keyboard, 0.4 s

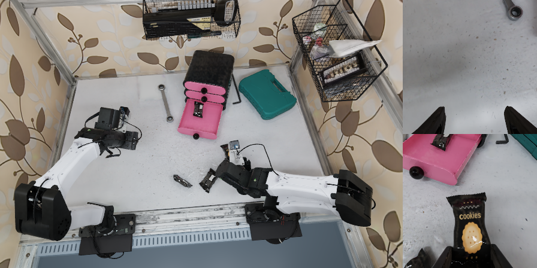R 106 884 392, -13 62 77, 99 -1 17, 36. L -299 840 467, 9 88 47, 98 0 -19, 64. Camera 969, -1 87 50, 100 1 0

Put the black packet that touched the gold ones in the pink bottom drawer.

R> a8 r12 w16 e2 x4
